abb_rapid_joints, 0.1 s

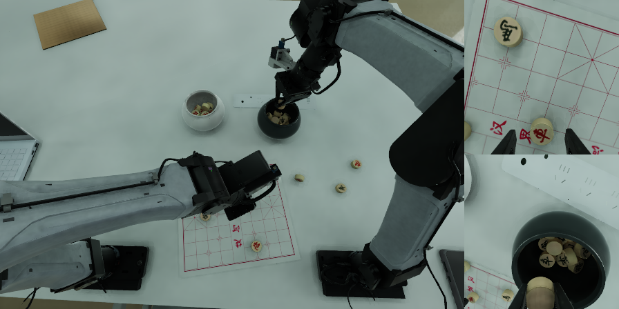R joints 19 124 113 -74 -13 -5, 408 -130 121, 1 25 -97, 41 -88 -23, 24. L joints -64 101 61 -34 -1 0, 162 -21 45, 14 -26 -96, -90 -43 -1, 46. Camera 58 -3 561, 40 1 -92, 2 -100 -1
T_ROB_R: MoveAbsJ [18.9,124.2,113.4,-73.7,-13.5,-4.9], vmax, fine, tool0;
T_ROB_R: g_MoveTo 24.5;
T_ROB_L: MoveAbsJ [-63.8,100.6,61.4,-33.8,-0.5,0.3], vmax, fine, tool0;
T_ROB_L: g_MoveTo 46.1;

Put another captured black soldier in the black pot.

T_ROB_R: g_MoveTo 13.6;
T_ROB_L: MoveAbsJ [-63.8,100.8,61.5,-34.4,-0.2,-0.3], vmax, fine, tool0;
T_ROB_L: g_MoveTo 46.6;
